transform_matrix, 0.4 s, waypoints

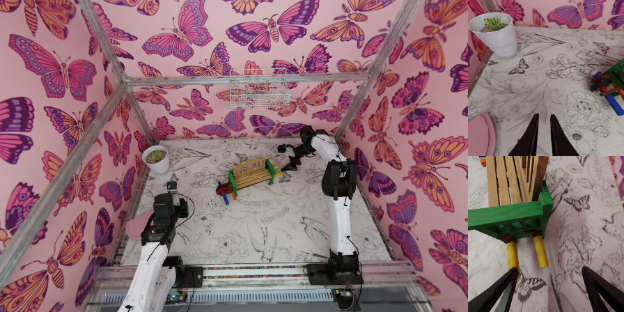R 496 -171 80, 3 68 -73, 99 9 12, 90. L 266 306 130, 81 0 -58, 1 -100 1, 19. Camera -125 71 887, 64 0 -77, -2 -100 -2
right matrix: -0.146 0.989 0.029 0.496 0.725 0.088 0.683 -0.171 0.673 0.121 -0.730 0.080; gripper: 0.090
left matrix: 0.583 0.007 0.812 0.266 0.013 -1.000 0.000 0.306 0.812 0.011 -0.584 0.130; gripper: 0.019

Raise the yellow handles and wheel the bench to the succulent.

right matrix: -0.107 0.989 -0.097 0.468 0.702 0.145 0.698 -0.169 0.705 0.006 -0.710 0.074
left matrix: 0.580 0.009 0.815 0.267 0.013 -1.000 0.002 0.306 0.815 0.009 -0.580 0.130
